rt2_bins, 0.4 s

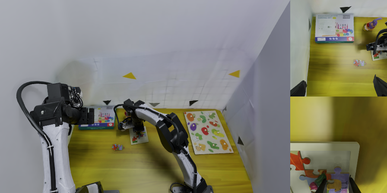R 356 34 21, 1 0 -100, 99 15 2, 28. L 276 273 324, 48 0 -88, 1 -100 0, 92. Camera -77 23 903, 62 -4 -78, -5 -100 2

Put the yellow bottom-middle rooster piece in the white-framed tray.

0 127 128 128 128 129 128 140 128 128 128 128 128 128 0
